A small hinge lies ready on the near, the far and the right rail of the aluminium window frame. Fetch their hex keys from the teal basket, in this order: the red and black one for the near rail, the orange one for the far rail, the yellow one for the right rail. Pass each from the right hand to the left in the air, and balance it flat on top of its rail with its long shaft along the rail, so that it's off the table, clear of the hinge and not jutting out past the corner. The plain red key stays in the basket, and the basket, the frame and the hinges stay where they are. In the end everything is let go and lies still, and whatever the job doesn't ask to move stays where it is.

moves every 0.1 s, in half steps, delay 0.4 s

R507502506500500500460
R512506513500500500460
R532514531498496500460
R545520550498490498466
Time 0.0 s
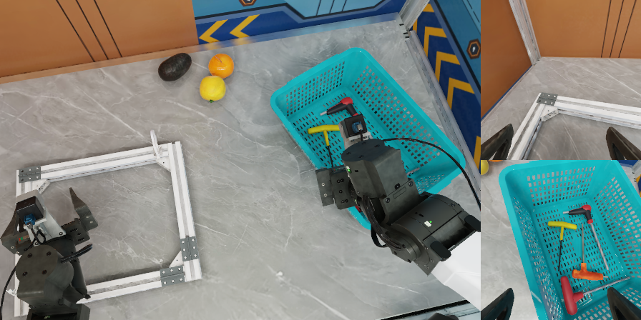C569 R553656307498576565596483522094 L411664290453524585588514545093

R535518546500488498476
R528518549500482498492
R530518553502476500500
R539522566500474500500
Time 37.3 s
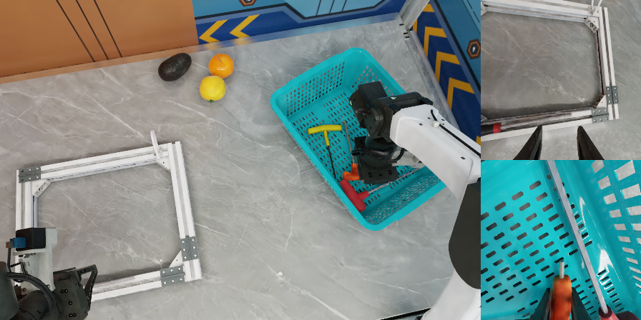C569 R575692311518598490508488401020 L439657259518582554595472511035

R497392516516488522490 L549492510483506466500
R495378515524482530490 L549492510483506466500
R495374513529478535490 L549492508483506464500
R491380514531474539490 L550492506483506464500
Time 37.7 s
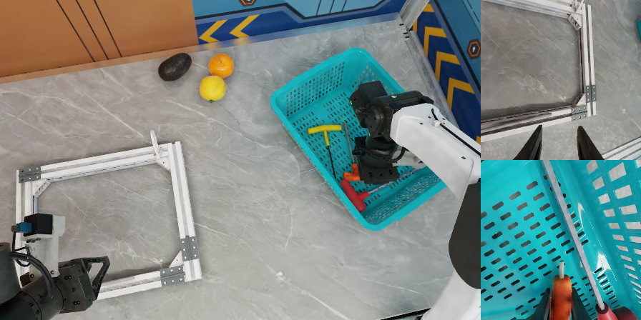C569 R574689311516598489508487401020 L445655263532581549590458511035

R481388512530472541490 L550492506483506464500
R475392513532470544490 L549490508485506466500
R465392511536470544490 L549490508485506466500
R457388511538468545490 L549488508483506466500
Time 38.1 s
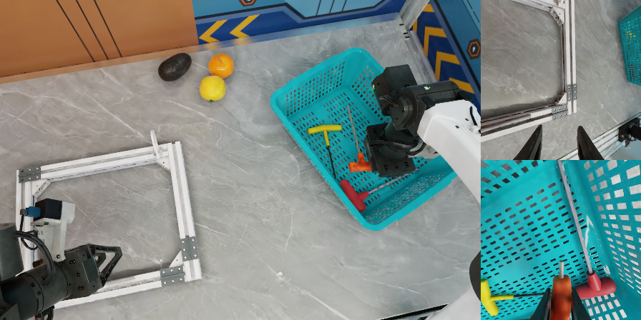C569 R574674313501600500516500401020 L450653266546578543582445512035

R449388510540468545490 L549488510483506464500
R441394508541468546490 L549488510483506464500
R436398505541470546490 L549488510483506464500
R430402502543470546490 L549486512485506464500
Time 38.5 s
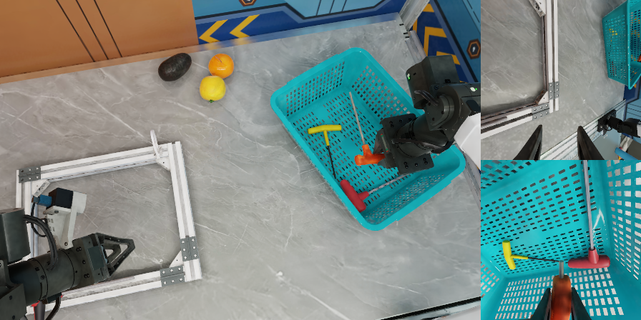C569 R570663313481598510526515405020 L457651269558572538574434514035

R425412498543472548490 L548484514487506465500
R421418498543472548490 L548484514487506465500
R418418499545472548490 L548482514485506464500
R412416500547470549490 L546482516485506464500
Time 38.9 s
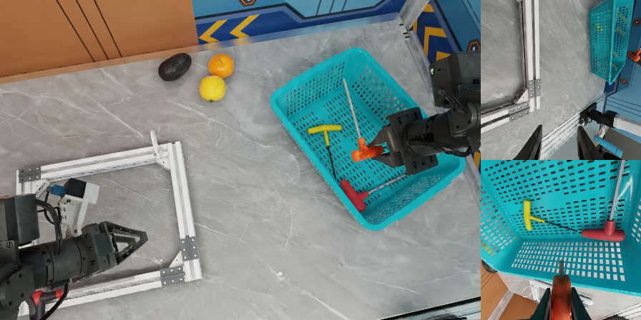C569 R562652311459589519532533411020 L463649271569564532563424517035

R409414497549470549490 L546482516485506464500
R409414497551470550490 L546484516485506464500
R409414497550472552490 L548482516485506464500
R410412499550472554490 L546482516486506462500
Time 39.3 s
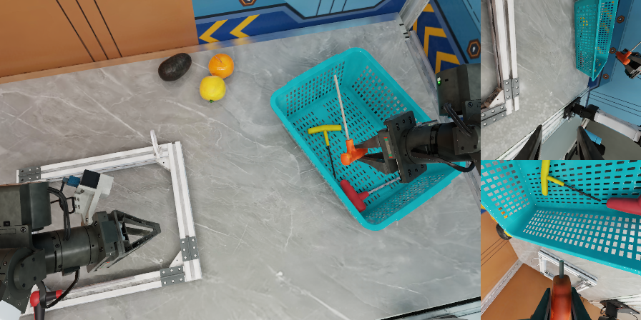C569 R552647309440576524532550419019 L469647274579555527551416520035

R410412499552474554490 L546482516486506462500
R411408497552474554490 L544484515485506464500
R409406493554474554490 L545492511483508464500
R411400494555474557490 L545496511481508463500
